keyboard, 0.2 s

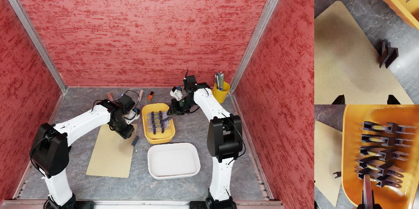R 69 732 541, -59 81 9, 80 56 23, 7. L -152 778 452, 10 99 14, 77 1 -63, 43. Camera 888, 0 77 63, 100 0 0

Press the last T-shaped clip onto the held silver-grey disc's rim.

R> d8 f1 w7 k5 e6 j4 x7 L> d22 f6 w3 k1 e4 j1 x1
